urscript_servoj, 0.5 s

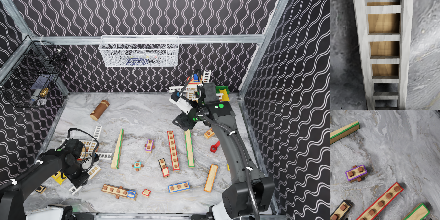R joints 11 87 91 -58 -28 -36, 360 -159 280, 41 56 -72, 81 -58 2, 70. L joints 1 73 37 -54 0 34, 175 291 38, -1 1 -100, -62 -78 0, 45. Camera -101 -108 914, 62 1 -79, 1 -100 -1
servoj([0.1916, 1.5226, 1.5939, -1.0104, -0.4860, -0.6210]) # right
rq_move(67) # right
servoj([0.0235, 1.2821, 0.6398, -0.9362, 0.0048, 0.6009]) # left
rq_move(133) # left

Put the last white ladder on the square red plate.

servoj([0.0284, 1.3225, 0.5992, -0.8533, 0.0084, 0.5885]) # left
rq_move(132) # left
